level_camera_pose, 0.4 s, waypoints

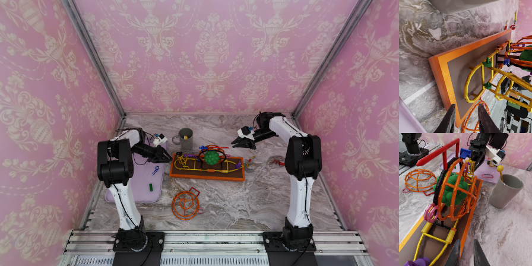R 169 724 510, -90 40 -15, -22 -15 96, 17. L -161 802 472, 79 61 -4, 59 -79 -17, 28. Camera 882, 0 78 63, 100 0 0
R542681377410540485478485596017 L460700368579561496559421483028

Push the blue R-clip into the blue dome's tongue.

R578696379433574488493510599025 L447706367530595496595470501047
